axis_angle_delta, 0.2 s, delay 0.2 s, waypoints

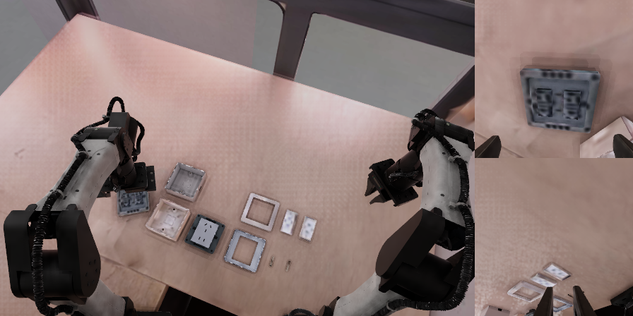R 293 -344 127, -9 19 -98, -92 -39 0, 18. L 313 264 73, -2 14 -99, 22 -96 -14, 93. Camera 21 -5 839, 46 -1 -89, 2 -100 2

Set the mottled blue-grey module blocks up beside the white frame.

right position: -0.1 0.0 0.0; rotation: -1.00 -0.06 0.00 0.3; gripper: 1.8
left position: 0.4 -0.1 -1.9; rotation: -0.18 0.84 -0.50 0.1; gripper: 9.4
